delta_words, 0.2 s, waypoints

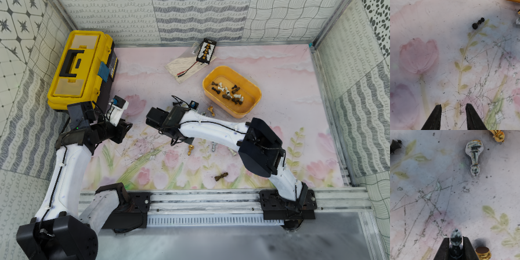R -49 780 295, 10 94 32, 90 5 -43, 14. L -265 707 299, 32 78 55, 87 -1 -49, 27. Camera 838, -1 93 36, 100 2 0

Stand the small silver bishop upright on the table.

R left 20 up 15 away 20 tipaway 16 ccw 3 tipright 5 close 14 L up 1 cw 1 open 1
